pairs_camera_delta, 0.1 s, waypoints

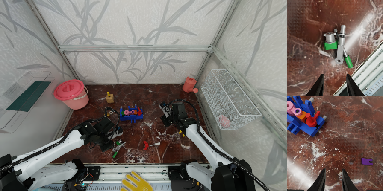R 132 147 747, -39 5 92, 82 -45 37, 28. L -203 303 671, 20 60 77, 60 55 -58, 33. Camera 797, 0 -64 -77

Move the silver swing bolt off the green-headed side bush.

R: position x=+0 y=+0 z=+0 rotation rx=+0.0 ry=+0.2 rz=-0.5 grip=-1 | L: position x=-1 y=+13 z=+7 rotation rx=-5.1 ry=+4.1 rz=+2.1
